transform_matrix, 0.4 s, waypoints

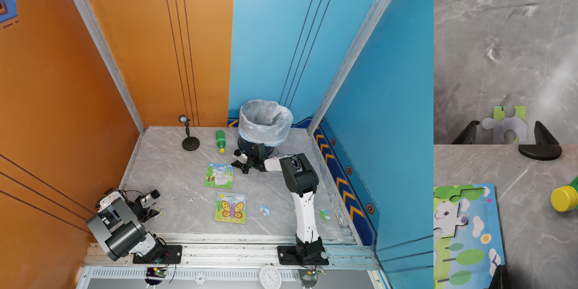R 452 -39 17, 23 83 -50, 96 -26 1, 0. L 184 351 46, 32 -50 -81, -83 -55 1, 54. Camera -122 48 897, 64 1 -77, 1 -100 -1
right matrix: 0.126 0.965 0.232 0.452 0.486 -0.264 0.833 -0.039 0.865 0.008 -0.502 0.017; gripper: 0.000
left matrix: 0.453 -0.832 0.319 0.184 -0.667 -0.554 -0.498 0.351 0.591 0.012 -0.807 0.046; gripper: 0.054

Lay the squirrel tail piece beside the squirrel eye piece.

right matrix: 0.172 0.959 0.223 0.447 0.512 -0.281 0.812 -0.043 0.841 -0.025 -0.540 0.002
left matrix: 0.432 -0.831 0.350 0.168 -0.636 -0.556 -0.535 0.365 0.640 0.009 -0.769 0.043
